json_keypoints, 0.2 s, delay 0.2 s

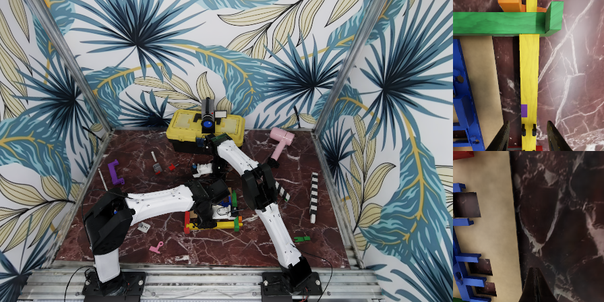R 394 -28 29, -17 14 -98, 99 4 -16, 0. L 203 -16 56, 2 -15 -99, -100 -5 -1, 38. Camera -109 -63 898, 62 -1 -79, 0 -100 2
{"right": {"points": [414.3, -44.6, 145.8, 384.5, -28.5, 30.2, 404.2, -27.6, 27.0]}, "left": {"points": [201.2, 1.2, 174.8, 173.9, -17.8, 55.8, 232.2, -14.8, 56.3]}}

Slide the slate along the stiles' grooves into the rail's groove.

{"right": {"points": [413.0, -45.7, 145.2, 382.6, -29.5, 29.8, 402.6, -28.6, 26.4]}, "left": {"points": [201.3, 1.2, 174.7, 174.4, -17.5, 55.7, 232.4, -14.5, 56.3]}}
